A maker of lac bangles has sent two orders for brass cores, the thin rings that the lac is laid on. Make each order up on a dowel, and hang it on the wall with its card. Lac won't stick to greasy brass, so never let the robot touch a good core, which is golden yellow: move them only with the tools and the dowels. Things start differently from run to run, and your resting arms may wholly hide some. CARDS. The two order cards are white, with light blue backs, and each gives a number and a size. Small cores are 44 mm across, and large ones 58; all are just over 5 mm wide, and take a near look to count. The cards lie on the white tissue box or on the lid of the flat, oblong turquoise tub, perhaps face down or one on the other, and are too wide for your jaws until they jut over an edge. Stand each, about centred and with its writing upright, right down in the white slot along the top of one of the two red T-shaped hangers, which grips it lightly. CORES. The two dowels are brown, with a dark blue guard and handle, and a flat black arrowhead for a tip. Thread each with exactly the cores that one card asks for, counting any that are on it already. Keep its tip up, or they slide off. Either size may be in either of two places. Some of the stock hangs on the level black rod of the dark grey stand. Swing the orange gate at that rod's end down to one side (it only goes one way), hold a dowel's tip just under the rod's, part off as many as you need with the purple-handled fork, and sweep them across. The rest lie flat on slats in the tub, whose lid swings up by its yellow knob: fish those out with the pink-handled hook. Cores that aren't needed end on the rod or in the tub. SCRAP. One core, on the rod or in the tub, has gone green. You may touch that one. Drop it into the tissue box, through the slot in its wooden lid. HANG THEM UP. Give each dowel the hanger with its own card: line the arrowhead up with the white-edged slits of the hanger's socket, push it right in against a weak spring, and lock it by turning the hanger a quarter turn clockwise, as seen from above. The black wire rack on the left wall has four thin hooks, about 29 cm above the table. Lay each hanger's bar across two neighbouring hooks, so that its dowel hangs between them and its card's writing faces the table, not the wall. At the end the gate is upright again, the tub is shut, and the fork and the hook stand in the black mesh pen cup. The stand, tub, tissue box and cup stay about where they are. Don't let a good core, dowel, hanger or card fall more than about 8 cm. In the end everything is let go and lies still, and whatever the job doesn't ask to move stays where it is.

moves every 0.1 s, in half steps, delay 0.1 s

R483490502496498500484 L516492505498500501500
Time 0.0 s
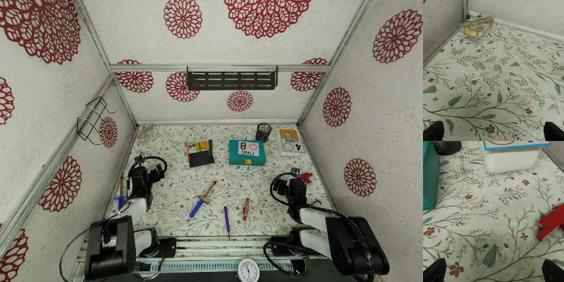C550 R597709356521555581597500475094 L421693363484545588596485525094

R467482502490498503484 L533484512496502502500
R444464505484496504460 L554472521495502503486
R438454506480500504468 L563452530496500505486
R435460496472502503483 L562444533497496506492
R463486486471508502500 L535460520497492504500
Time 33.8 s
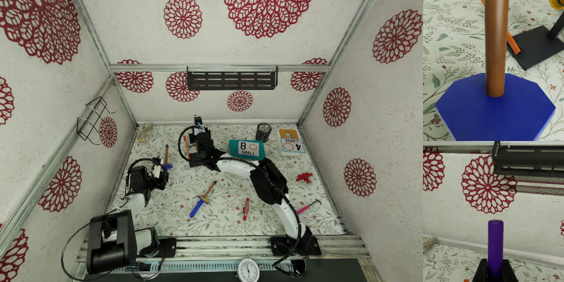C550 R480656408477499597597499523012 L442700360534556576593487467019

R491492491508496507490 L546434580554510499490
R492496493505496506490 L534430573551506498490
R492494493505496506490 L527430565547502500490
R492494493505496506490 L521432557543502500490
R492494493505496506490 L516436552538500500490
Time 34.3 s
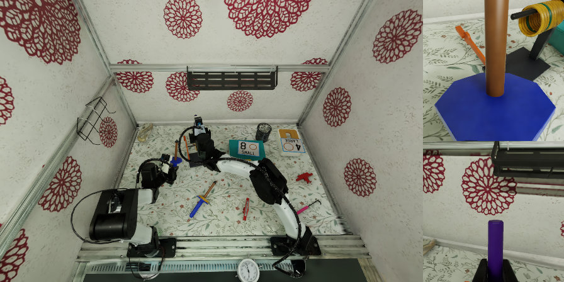C550 R480655408477497597597500523012 L452699368544542579589491456019

R493496495505496506490 L510438549534498500490
R495496498505496504490 L507438544532498501490
R495500498 L505438545532498501490
L505440545530496502490
L507444544530498500490
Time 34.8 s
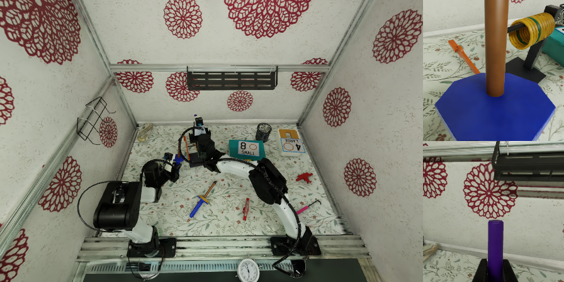C550 R480654408476494597597502525012 L455698372547536581588493452019

L506444542530498500490
L500444538528496501490
L500446534525496500490
L498446530523494501490
L495448530522494502490
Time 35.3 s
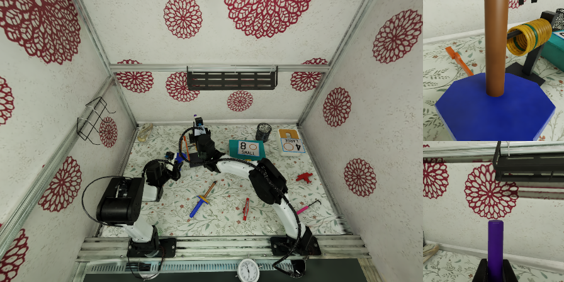C550 R479654408475494597597502525012 L457697373548532581587494451019

L494452528522494502490
L493452529522494502490
L495456525519494501490
L495470516512496501490
L497484508507498501490
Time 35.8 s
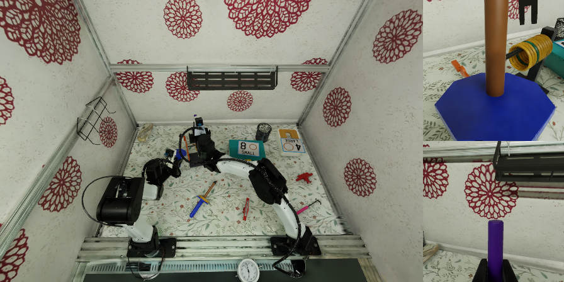C550 R479654408475494597597502525012 L457692377547526585588499452019

L498494501
hold
hold
hold
hold
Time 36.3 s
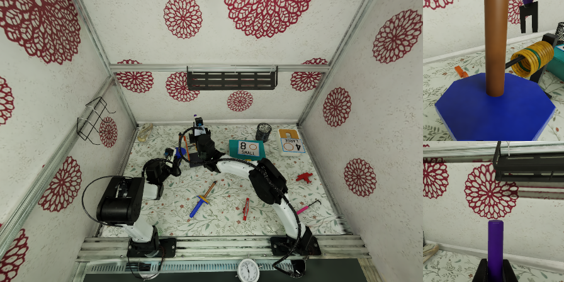C550 R479654408475494597597502525012 L457691377546525585588500453019

R500504500
R500506500497502499490
R500512500
R503516501496502497490
R500520500
R500522500496502497490
R500516500
R500514500
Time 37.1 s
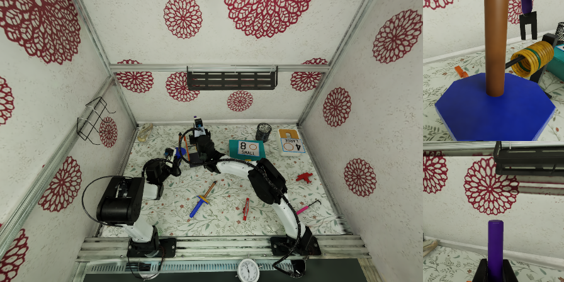C550 R479657408475496597597501525012 L457691377546525585588500453019

R501512497497504499490
R501510497
R501508497
R501506497
R502504499
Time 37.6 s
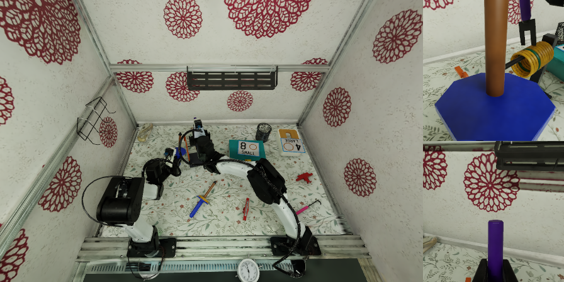C550 R479659408475497597597500525012 L457691377546524585588500453019

hold
hold
hold
hold
hold
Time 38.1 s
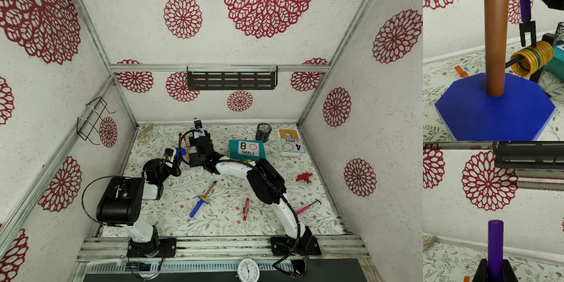C550 R479660408477498597597500523012 L457691377546525585588500453019

hold
hold
R499496498500498504490
R499496498
R499496498
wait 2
R499496498
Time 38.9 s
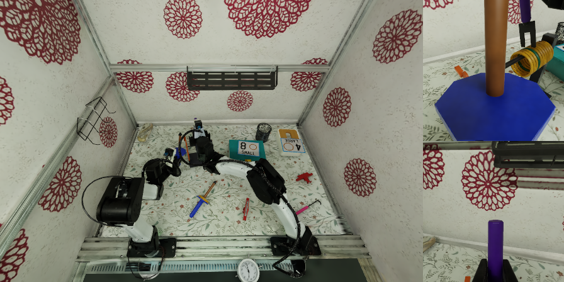C550 R480660408477498597597501523012 L457691377546525585588500453019

R499496498
R500494500
R500492500
R500492500
R500492500
R500492500
R500492500
R500494500
R499498498
R500500496503500501490
R500502496
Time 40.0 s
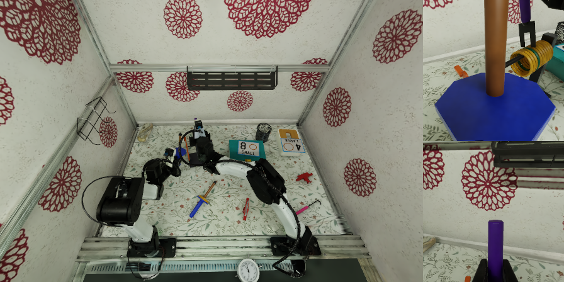C550 R480660408477497597597502523012 L457691377546525585588500452019

R500506496
R498506496
R499506498
R499506498
R499506498
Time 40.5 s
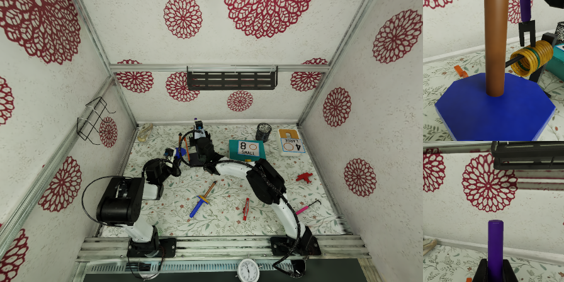C550 R480660407477496597597503523012 L457691377546525585588500452019

R499508498
R499508498
R500506500
R501504502
R501504502
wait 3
R501506502500500496490
R503510501
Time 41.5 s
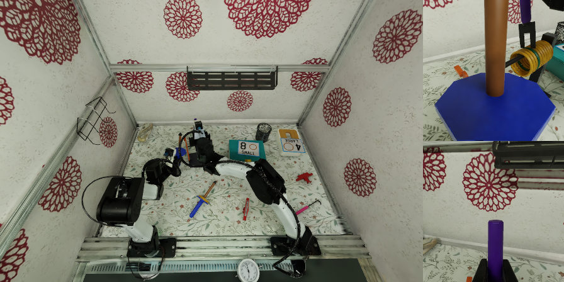C550 R479660407476496597597502524012 L457691377546525585588500452019

R503512501
R503510501
R501504502
hold
hold
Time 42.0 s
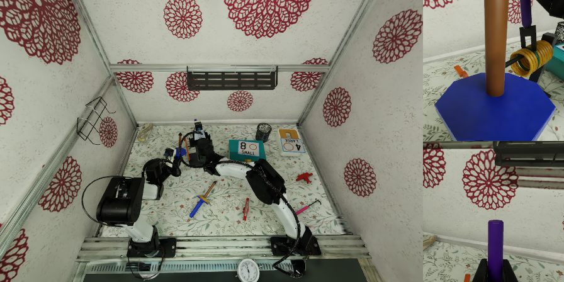C550 R480661407476497597597500524012 L457691377546525585588500452019

hold
hold
hold
hold
hold
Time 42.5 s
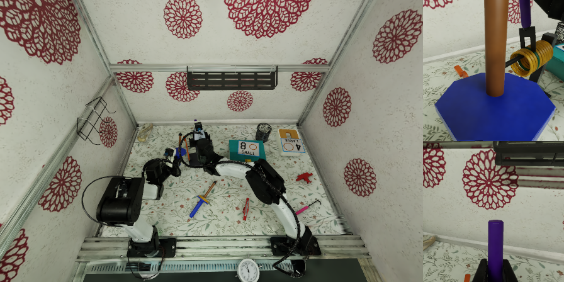C550 R479662407476497597597500524012 L457691377546525585588500452019

hold
R500500500
R500502500
R501506497498502501490
R501512497
R503514496
R503518496
R503514496
R501510497
R501504497
hold
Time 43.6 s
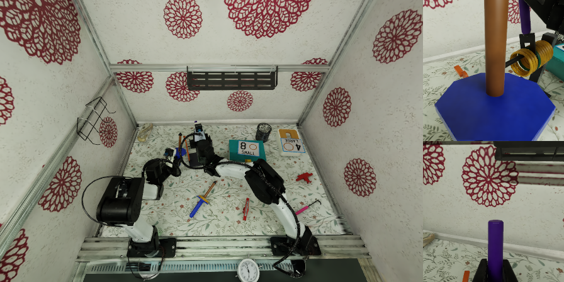C550 R480664407476497597597500524012 L457691377546525585588500452019

hold
hold
hold
hold
hold
hold
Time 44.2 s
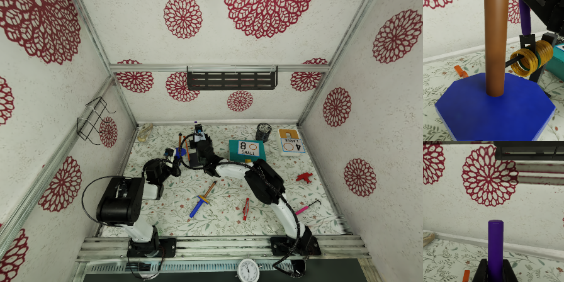C550 R480664406477497597597500523012 L457691377546525585588500452019

hold
R500500500
R499504498
R500508496
R499514494501498502490
R496514493
R493510495
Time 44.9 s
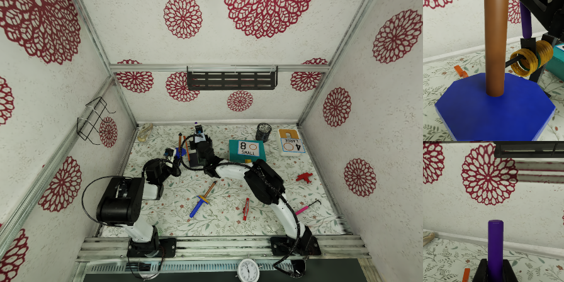C550 R480666406477498597597500523012 L457691377546525585588500452019

R488504495
R484500495
R479498495
R476496497
R478496498
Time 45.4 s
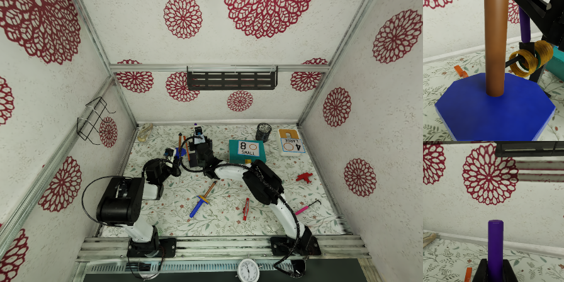C550 R479666405477496597597502523012 L457691377546525585588500452019

R484496499
R490496503
R491496505
R493496504
R492496502
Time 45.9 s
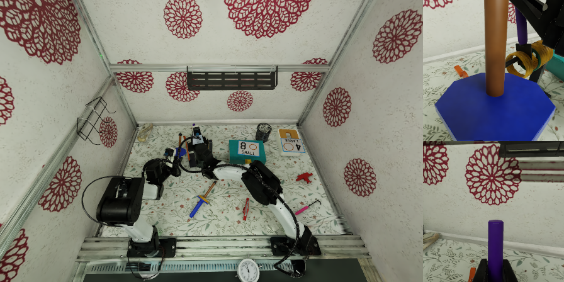C550 R477666404477496597597502524012 L457691377546525585588500452019

R494496501
R496496500
R498496501
hold
hold
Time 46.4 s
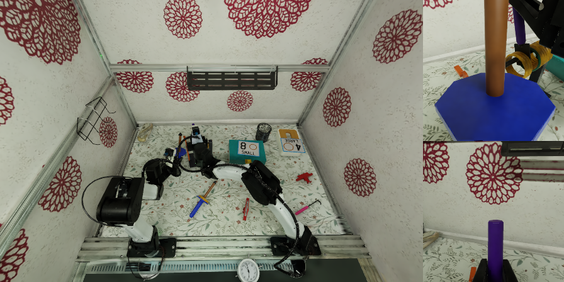C550 R476666405476497597597501524012 L457691377546525585588500452019

hold
L492498502496506505490
L486498503491510509490
L473496505487522518490
L461492512484530525490
L459504508477538530490
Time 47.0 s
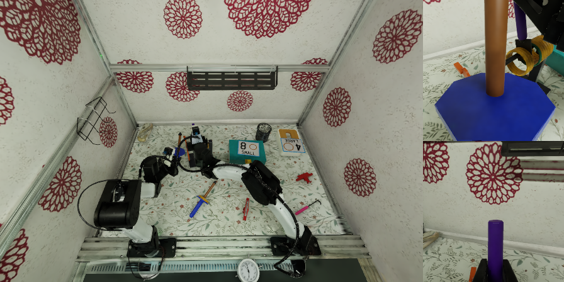C550 R476666405476497597597501524012 L454690378549530582586502448019

L464520496472544533490
L471540484465548532490
L473552478462548531490
L471566475459548529490
L470570468457548530490
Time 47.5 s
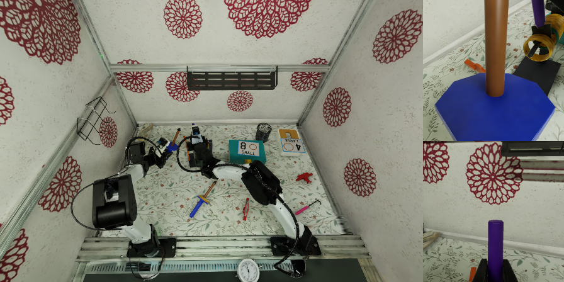C550 R476666405476497597597501524012 L442688383555549567572513432019

L469570467459548529490
L470566464460548528490
L467568463459546526490
L462570461459544529490
L459576461457544530490
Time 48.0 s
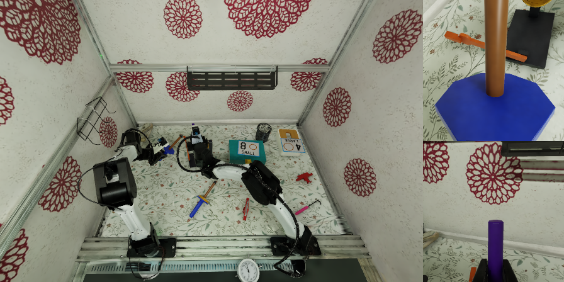C550 R476666405476497597597501524012 L434696385556570543549513414019

L456578460457542530490
L471574459459538526490
L485566458463532520490
L511546460470522511490
L529528469475514504490
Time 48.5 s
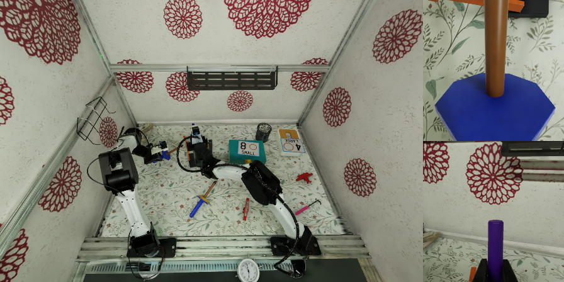C550 R476666405476497597597501524012 L426707386548585521529508405019

L539518475479508500490
L541514479483504498490
L531512481483502498490
L525514482483498498490
L523512483485498497490
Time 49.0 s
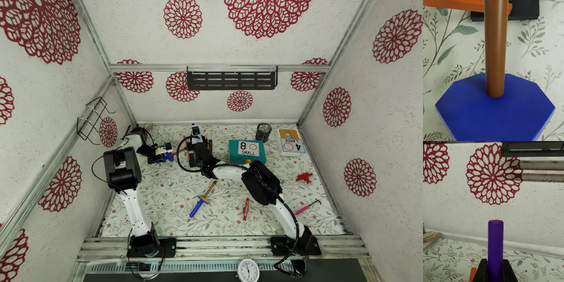C550 R476666405476497597597501524012 L431708385547587516523506403019

L523512483485498497490
L523512483485498497490
L520512483485498497490
L515512481485498497490
L511512478485498497490
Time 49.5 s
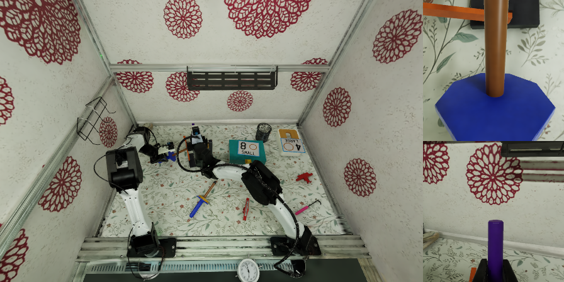C550 R476666405476497597597501524012 L434708386547587516523505403019

L508512480485498497490
L508512480485498497490
L507512478485500497490
L508512480486500496490
L508512480486500496490
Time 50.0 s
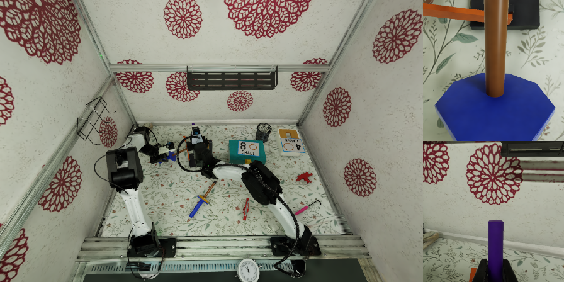C550 R476666405476497597597501524012 L434708386547587516524505403019

L507512483489500497490
L505508488492500497490
L503504494
hold
hold
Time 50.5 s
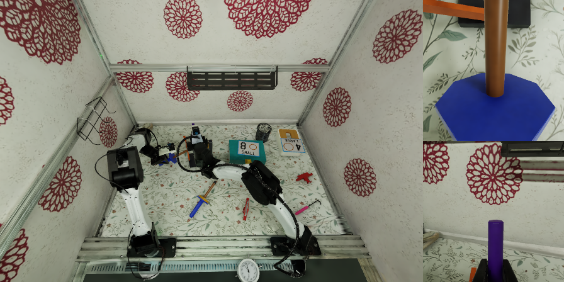C550 R476666405476497597597501524012 L435710383548587511524499403019

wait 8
R499502498
R496506497
R493508495
R488510495
R480512492
R475514491
R473514492
R474514493
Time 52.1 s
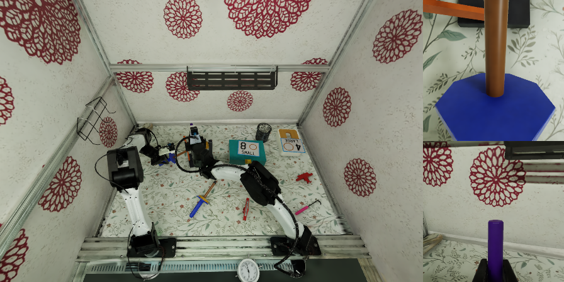C550 R473665404475495597597502525012 L435710383548587511524499403019

R475512495
R476514497497502495490
R483520498496502493490
R483526498495502491490
R483528498494502489490
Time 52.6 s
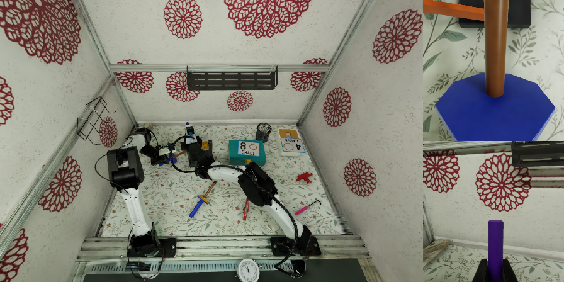C550 R469662403475493597597505525012 L435709384548587511524499403019

R483526498494502489490
R482526496494502489490
R482526496494502489490
R485528497495502491490
R490530498494502489490
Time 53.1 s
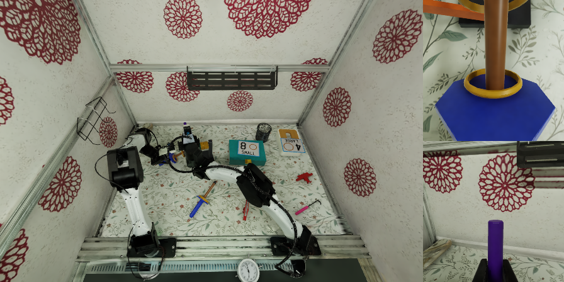C550 R466662402475493597597505525012 L435709384548587511524499403019

R496532500494502489490
R498530501494504489490
R498528501495504491490
R498528501495502491490
R498524501496502493490
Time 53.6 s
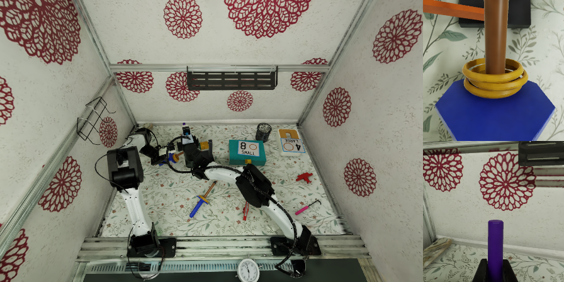C550 R465663402476494597597504525012 L435710384548587511524499403019

R498518501497500495490
R500510500
hold
hold
hold
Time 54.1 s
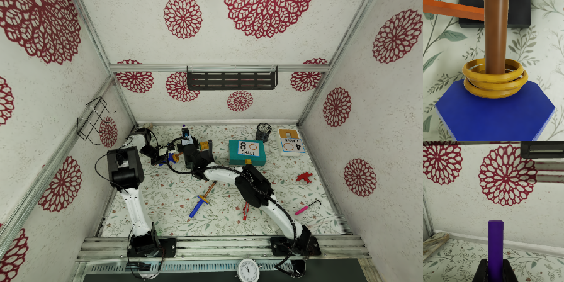C550 R465666402476496597597501524012 L435710384548587511524499403019

R500492500
R498486501
R495464507
R493440513500500500490
R492418520
R496416522
R498446517
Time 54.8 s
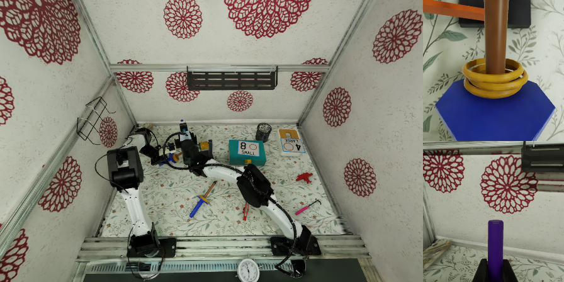C550 R463654403476494597597503524012 L435710384548587511524499403019

R501476515497500495490
R524504519495500494490 L492502497
R542510523495500494490 L482504496501500497490
R571508528 L471506493501500493490
R594484528 L462510488502500490490
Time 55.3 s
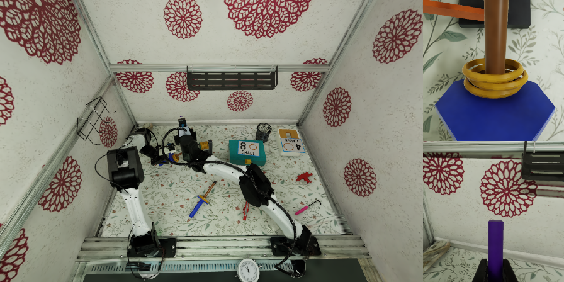C550 R464657405476499597597498524012 L435710384549587511524499403019

R598440523508498511490 L457510487502500490490
R577434509513498516490 L469502485505494484490
R552454495514496518490 L487492484508492477490
R525466487510494515490 L512482485514484470490
R514464488509494513490 L527466488521478466490
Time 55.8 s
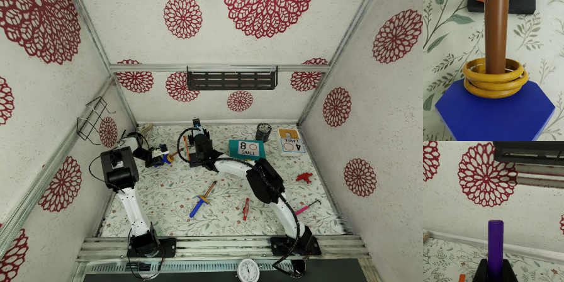C550 R479661410479501598598497521012 L428712382555582515528499404019

R508462489507494510490 L538446498528472463490
R506464490506496508490 L540428511532468463490
R504464491505496506490 L537426519534464462490
R505464493503496505490 L534428521536462461490
R508464494503496505490 L534428521536462461490
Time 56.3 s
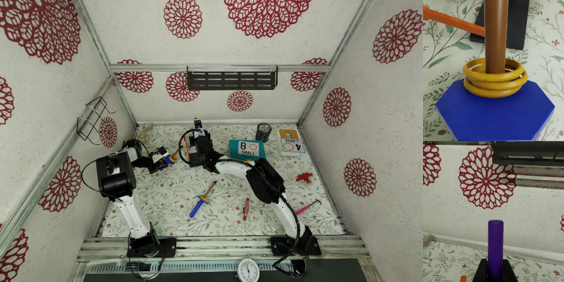C550 R480661409478499598598498522012 L436708377567566533544500410019

R508464494503496505490 L531426524536464461490
R505466493503496505490 L519432531532474472490
R502468495504498507490 L517432532532476474490
R501476497 L518434529531480477490
R502490499 L521438518529480478490
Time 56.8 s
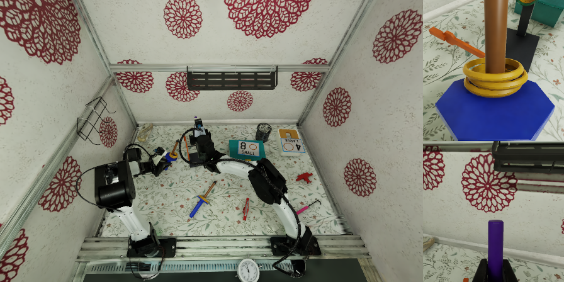C550 R480658408476498597597499524012 L441703377570548554562498422019

L515440519528484485490
L509440522527486488490
L507440521528486490490
L508444516528486490490
L511446512527486490490
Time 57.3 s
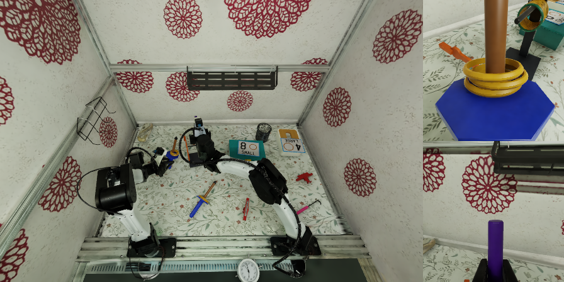C550 R480657408476497597597500524012 L444700378569537563569494428019

L506446515526486493490
L500446518526488498490
L495450516525488500490
L492458515522488502490
L491464514518490504490
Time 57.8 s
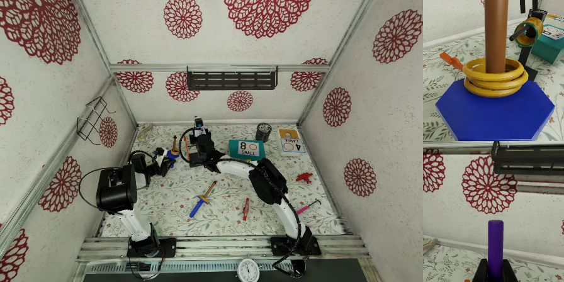C550 R480657408476497597597501524012 L447697378569529566571492430019

L491466514517490507490
L490470512517492507490
L490470512517492507490
L492472511515492508490
L493480508512494505490
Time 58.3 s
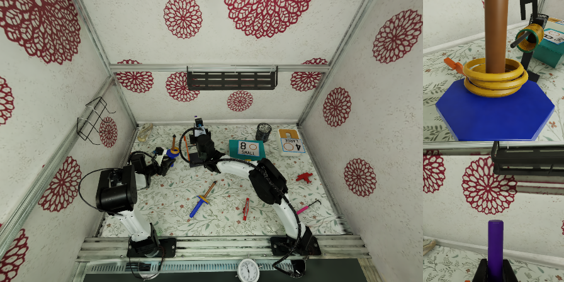C550 R480657408476497597597501524012 L447695378567526569572495431019

L496488505506496503490
L496498502
hold
hold
hold
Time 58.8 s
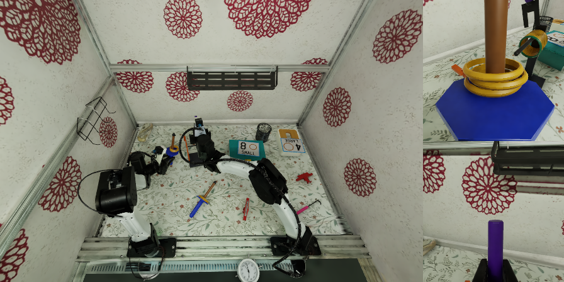C550 R480657408476497597597501524012 L446693379565525572574499433019

hold
R500504500
R500506500
R503512501501498497490
R504518500
R504520500
R503514501
R501506502
R502504504
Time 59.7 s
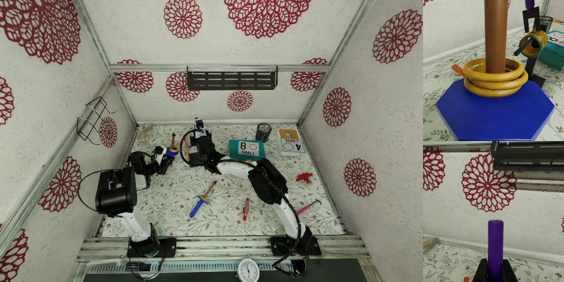C550 R481659408476497597597501524012 L446693379565525572574499433019

R501506502
R502508504
R502508504
R502506504
R502504504
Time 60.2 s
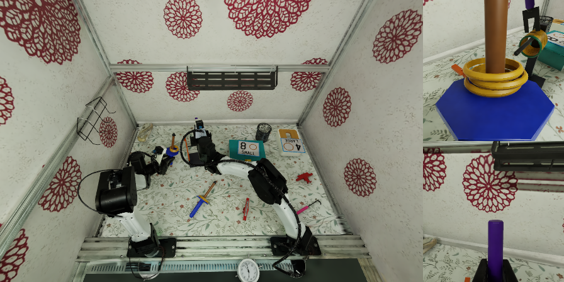C550 R480659407475496597597501525012 L446693379565525572574499433019

R502506504
R501506502
R501506502
R498506501
R498504501
R498504501
R498504501
R498504501
R498504501
R500506500
R500508500
R500514500
R501518497
R501520497
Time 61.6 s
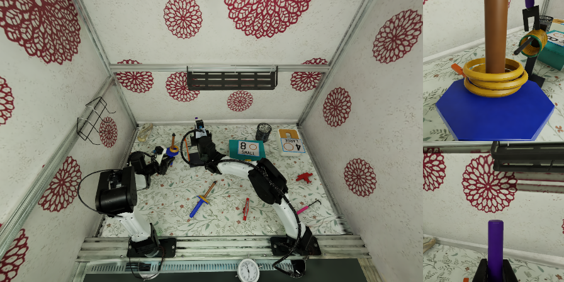C550 R481659408475496597597500525012 L446693379565525571574499433019

R499520498
R500516500
R500514500
R498516501
R498516501
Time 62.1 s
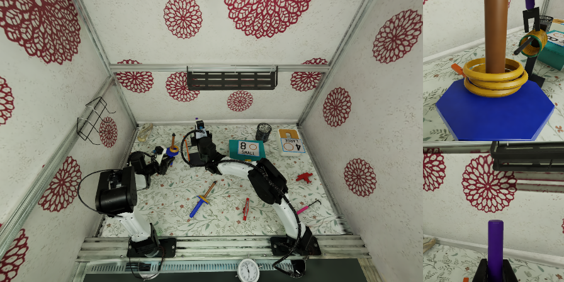C550 R481659408475496597597501525012 L446693379565525571574499433019

R498516501
R498516501
R499514498
R499508498
hold
